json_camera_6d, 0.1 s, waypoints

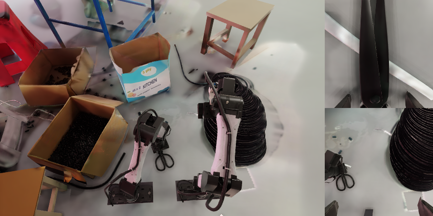R 216 18 793, 1 11 99, 100 -3 -1, 92. L -15 284 1200, 2 57 82, 93 -31 19, 62. Camera 1165, -2 -56 -83
{"right": {"position": [0.216, 0.018, 0.793], "rotation": [-0.034, -0.994, 0.107, 0.999, -0.035, -0.007], "gripper": 0.092}, "left": {"position": [-0.015, 0.284, 1.200], "rotation": [-0.363, -0.760, 0.540, 0.932, -0.310, 0.190], "gripper": 0.062}}

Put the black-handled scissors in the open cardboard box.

{"right": {"position": [0.216, 0.018, 0.793], "rotation": [-0.034, -0.994, 0.106, 0.999, -0.035, -0.007], "gripper": 0.092}, "left": {"position": [-0.016, 0.291, 1.205], "rotation": [-0.353, -0.756, 0.551, 0.935, -0.300, 0.188], "gripper": 0.055}}
